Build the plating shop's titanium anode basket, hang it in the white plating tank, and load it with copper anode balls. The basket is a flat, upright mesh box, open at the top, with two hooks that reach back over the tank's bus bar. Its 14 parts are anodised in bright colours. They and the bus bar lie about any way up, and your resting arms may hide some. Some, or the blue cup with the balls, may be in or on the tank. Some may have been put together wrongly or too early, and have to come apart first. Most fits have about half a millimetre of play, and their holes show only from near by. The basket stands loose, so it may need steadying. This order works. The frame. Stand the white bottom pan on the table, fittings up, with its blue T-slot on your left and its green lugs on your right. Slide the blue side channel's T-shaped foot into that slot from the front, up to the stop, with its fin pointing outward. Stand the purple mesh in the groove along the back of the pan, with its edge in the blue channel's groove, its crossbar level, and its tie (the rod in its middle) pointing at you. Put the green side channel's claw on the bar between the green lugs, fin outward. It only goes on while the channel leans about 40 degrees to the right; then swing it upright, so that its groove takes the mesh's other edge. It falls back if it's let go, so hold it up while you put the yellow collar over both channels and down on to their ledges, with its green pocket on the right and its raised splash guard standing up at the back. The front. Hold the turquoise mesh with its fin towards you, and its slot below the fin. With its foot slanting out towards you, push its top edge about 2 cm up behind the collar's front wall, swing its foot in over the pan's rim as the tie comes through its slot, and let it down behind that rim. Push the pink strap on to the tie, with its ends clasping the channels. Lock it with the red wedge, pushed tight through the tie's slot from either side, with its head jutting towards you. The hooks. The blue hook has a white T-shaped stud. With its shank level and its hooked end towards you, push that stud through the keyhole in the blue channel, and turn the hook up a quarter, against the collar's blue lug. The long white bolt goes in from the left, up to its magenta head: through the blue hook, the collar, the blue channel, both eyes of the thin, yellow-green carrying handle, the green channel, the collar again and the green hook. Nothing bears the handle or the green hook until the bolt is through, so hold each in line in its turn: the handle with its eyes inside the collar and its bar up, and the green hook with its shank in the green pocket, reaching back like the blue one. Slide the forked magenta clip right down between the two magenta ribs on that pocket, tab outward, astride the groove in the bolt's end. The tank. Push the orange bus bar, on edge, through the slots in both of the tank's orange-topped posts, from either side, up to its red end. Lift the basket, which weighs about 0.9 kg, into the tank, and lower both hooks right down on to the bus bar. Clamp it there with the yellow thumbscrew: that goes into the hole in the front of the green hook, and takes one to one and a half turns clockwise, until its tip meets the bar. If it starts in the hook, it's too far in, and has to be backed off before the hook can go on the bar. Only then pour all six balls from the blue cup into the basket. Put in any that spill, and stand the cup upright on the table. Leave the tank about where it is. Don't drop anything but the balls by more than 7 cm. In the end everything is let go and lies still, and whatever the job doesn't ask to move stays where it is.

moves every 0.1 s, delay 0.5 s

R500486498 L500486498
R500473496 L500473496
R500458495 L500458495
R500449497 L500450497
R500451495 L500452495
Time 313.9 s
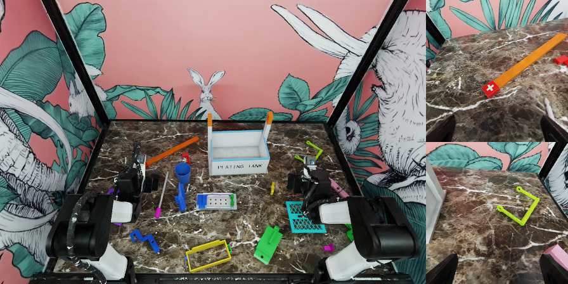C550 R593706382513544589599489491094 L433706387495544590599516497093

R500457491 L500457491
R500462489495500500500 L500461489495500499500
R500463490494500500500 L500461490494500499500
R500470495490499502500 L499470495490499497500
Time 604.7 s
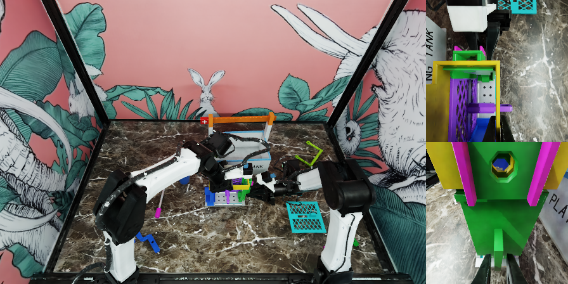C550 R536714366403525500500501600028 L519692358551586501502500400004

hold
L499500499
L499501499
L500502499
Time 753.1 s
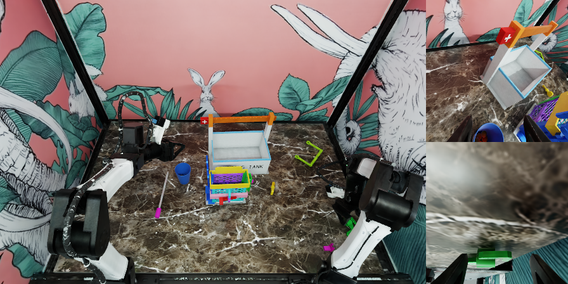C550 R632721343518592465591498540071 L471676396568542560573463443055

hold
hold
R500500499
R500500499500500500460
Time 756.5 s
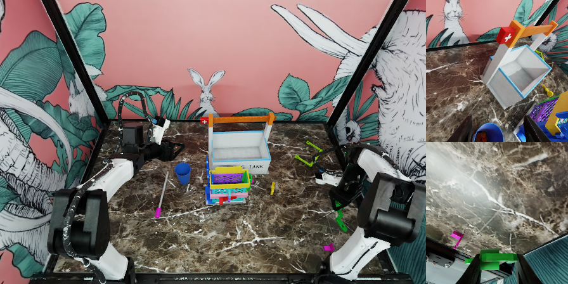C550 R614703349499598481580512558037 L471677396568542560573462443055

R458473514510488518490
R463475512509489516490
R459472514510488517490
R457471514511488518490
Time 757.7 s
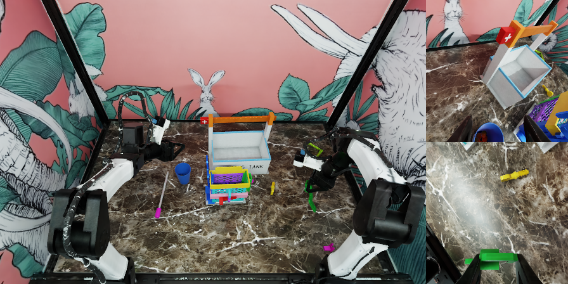C550 R586689360464593497552523582037 L471677396568542560573462443055

R457475514508488520490
R462478513507490518490
R459475515508489519490
R456473514509488521490
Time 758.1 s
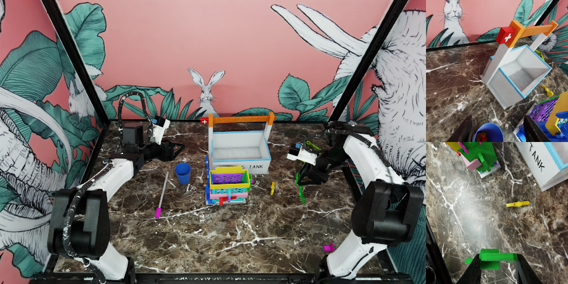C550 R577683364453588502540520589037 L471677396568542560573462443055

R461475514508490519490
R459473514509489520490
R457472516510488521490
R462474515509489519490
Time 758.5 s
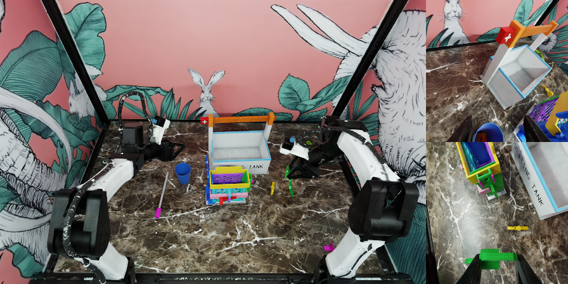C550 R568678367442581502528518594037 L471677396568542560573462443055

R460473514509489520490
R461474513509490519490
R461473513509490519490
R463477512509490518490
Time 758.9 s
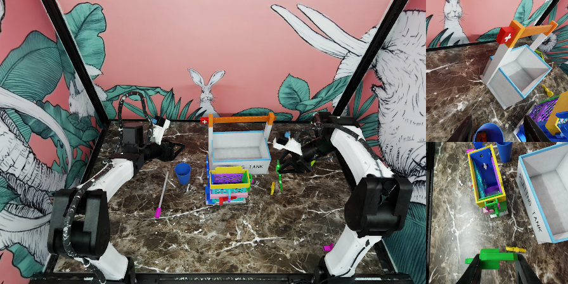C550 R558674371432573501517515597037 L471677396568542560573463443055

R468482511507492516490
R472486509506493515490
R478487507505495512490
R481489506505496511490
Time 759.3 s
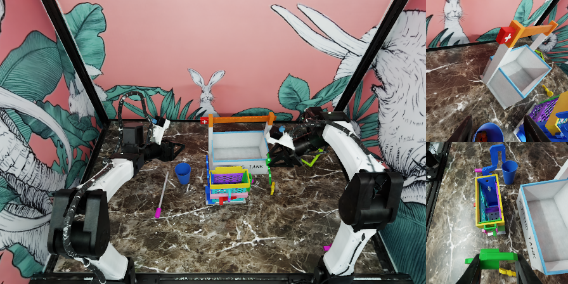C550 R549669374423564498506509599037 L471677396568542560573463443055

R483492505504497510490
R485493504503497509490
R486496502501497508490
R486498501500498507490
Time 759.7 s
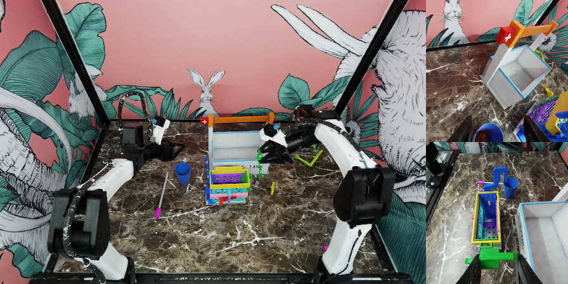C550 R542668376418557496499505600037 L471677396568542560573463443055

R486500500500498507490
R486502500499498507490
R488497500500498507490
R489493501500499507490
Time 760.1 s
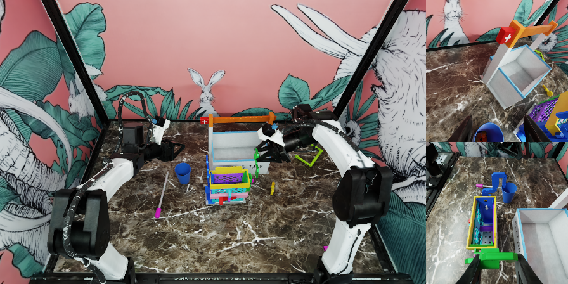C550 R540668378416555497497501600037 L471677396568542560573463443055

R490492500499499507490
R490492500499499507490
R490491499499498507490
R490491499499498507490
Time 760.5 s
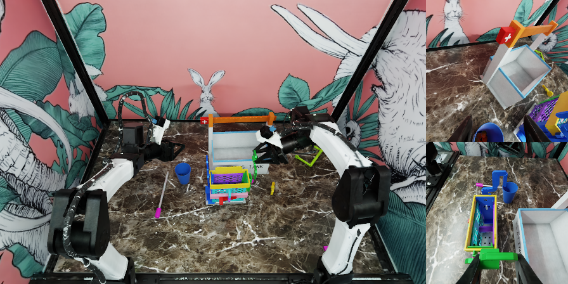C550 R539670377416554497496500600037 L471677396568542560573463443055

R491492499499498506490
R494495500499499504490
R496496501
R497496501
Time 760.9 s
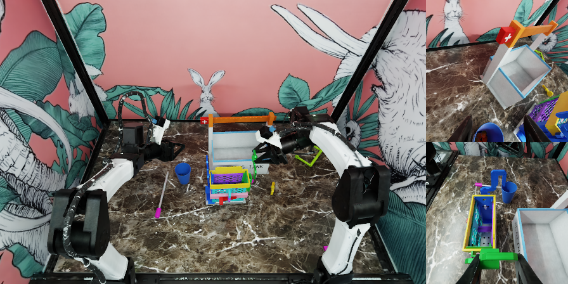C550 R539670378416554497496500600037 L471677396568542560573463443055

R497497501
R497497501
R498497500
R498497500
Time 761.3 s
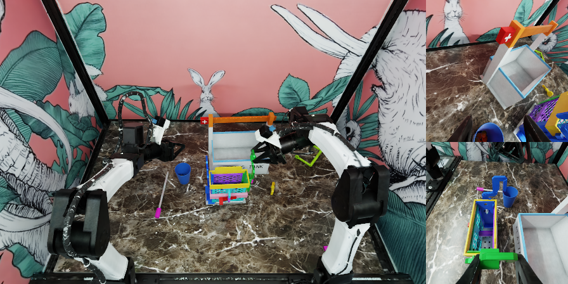C550 R537669377414551496495500600037 L471677396568542560573463443055

R498497499
R499498499
hold
hold
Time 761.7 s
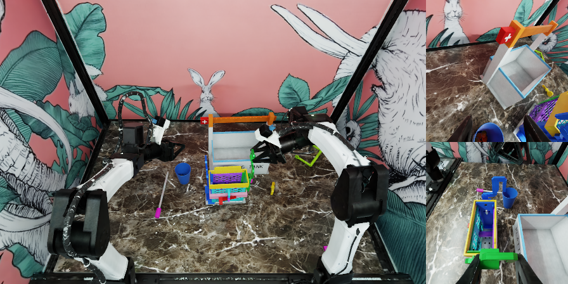C550 R537669378414550496496501600037 L471677396568542560573463443055

hold
R497499499
R494498500501500499490
R492497500502500499490
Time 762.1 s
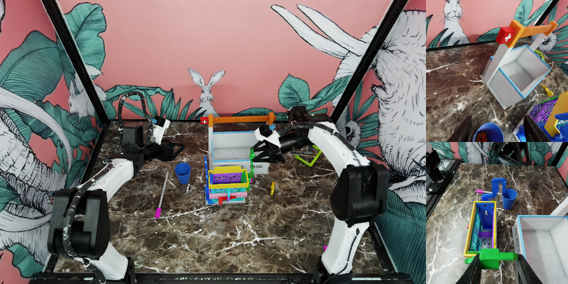C550 R537669378413549496495501600037 L471677396568542560573463443055

R493497501
R498499502503501498490
R506500505503502497490
R509501505503503497490
R509501505503503497490
R509502505503503496490
R508502503502502496490
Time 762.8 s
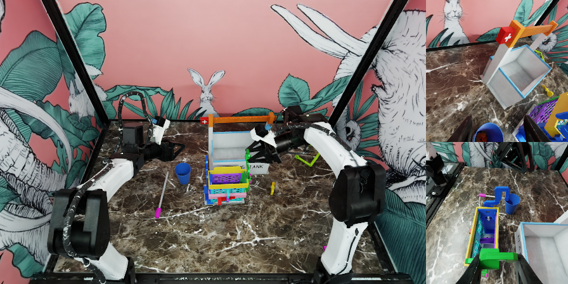C550 R532668377412548493493501600037 L471677396568542560573463443055

R507502502502502496490
R506502502501502497490
R505501501501501497490
R503500499
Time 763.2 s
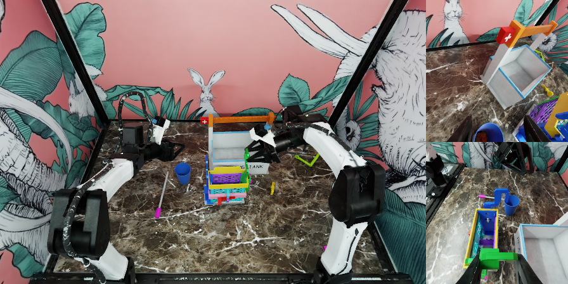C550 R532667377412547493493500600037 L471677396568542560573463443055

hold
hold
hold
hold
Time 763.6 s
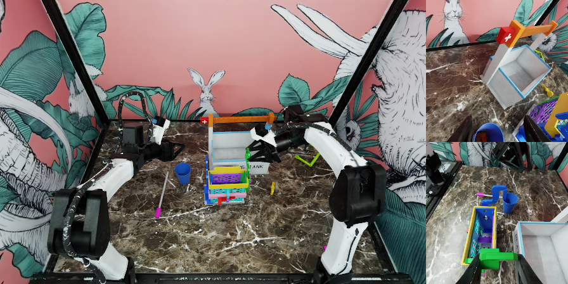C550 R533668378413549495494500600037 L471677396568542560573463443055

hold
hold
hold
hold
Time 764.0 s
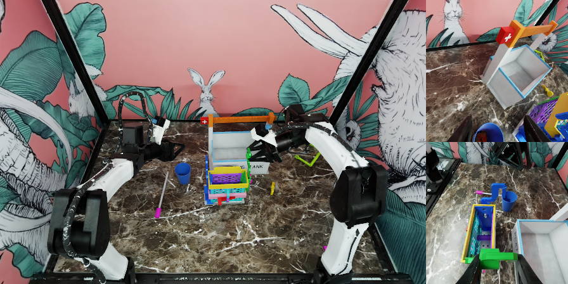C550 R534668378414550496494499600037 L471677396568542560573463443055

hold
R500500502
R501501503500501501490
R501501503
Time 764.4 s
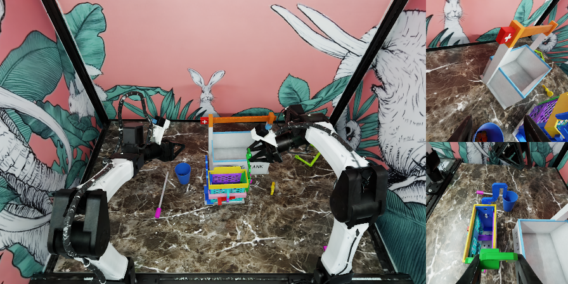C550 R534668378414550495494500600037 L471677396568542560573463443055

R501501503
R500500502
hold
hold
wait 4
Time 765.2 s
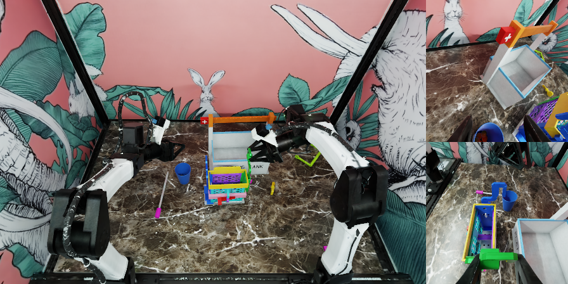C550 R534668378414550496495499600037 L471677396568542560573463443055

hold
hold
hold
hold
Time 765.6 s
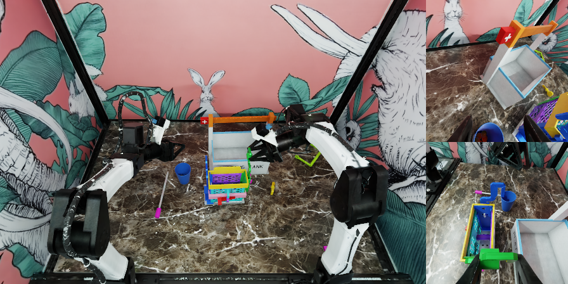C550 R534668378414550496495499600037 L471677396568542560573463443055

R500499499
R500499498
R500499498
hold
R500498499
R500498499
R500498499
